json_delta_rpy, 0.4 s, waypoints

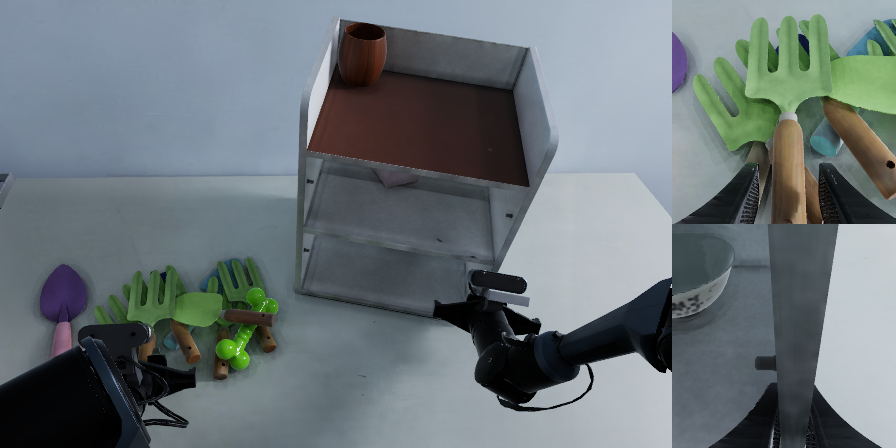R 364 -161 68, 87 -23 -43, -26 -97 1, 11. L 270 373 71, 82 6 -58, 5 -100 -4, 34. Camera -111 182 728, 70 -12 -71, -9 -99 8

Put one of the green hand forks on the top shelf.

{"right": {"grip": 0.00}, "left": {"position": {"x": 12.4, "y": 1.6, "z": -22.9}, "rotation": {"roll": 0.5, "pitch": -1.5, "yaw": -0.5}, "grip": 0.32}}
